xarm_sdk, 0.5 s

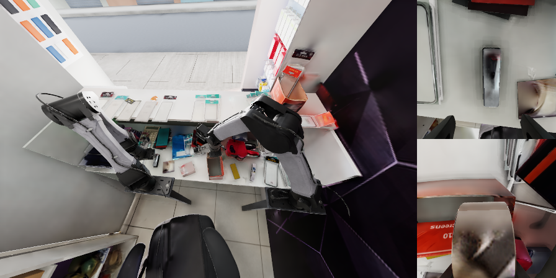R 237 34 159, 17 3 -98, 96 21 18, 46. L 188 463 102, 14 2 -99, 16 -99 0, 69. Camera -82 5 803, 53 10 -84, 11 -99 -5
right.set_servo_cartesian([237.1, 33.9, 159.2, 169.9, 0.4, 102.1])
right.set_gripper_position(422)
left.set_servo_cartesian([188.1, 463.3, 101.5, -180.0, -8.2, 9.1])
left.set_gripper_position(635)

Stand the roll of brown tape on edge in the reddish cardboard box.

right.set_servo_cartesian([253.2, 38.8, 96.5, 169.3, -0.4, 102.5])
right.set_gripper_position(16)
left.set_servo_cartesian([188.0, 463.4, 101.4, -180.0, -8.2, 9.1])
left.set_gripper_position(627)
